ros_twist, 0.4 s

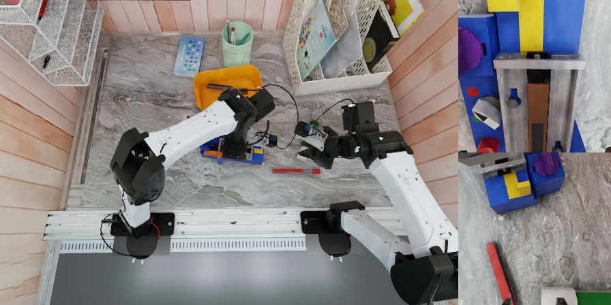R 206 -197 127, 23 52 -82, 92 -40 1, 29. L 236 1 92, 1 0 -100, -99 15 -1, 85. Camera -18 20 808, 30 1 -95, -1 -100 -1

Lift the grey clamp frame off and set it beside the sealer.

right_twist: {linear: {x: 0.000, y: 0.000, z: 0.000}, angular: {x: 0.00, y: 0.00, z: 0.00}}
right_gripper: {position: 0.029}
left_twist: {linear: {x: 0.001, y: -0.008, z: -0.026}, angular: {x: 0.00, y: 0.00, z: 0.00}}
left_gripper: {position: 0.086}
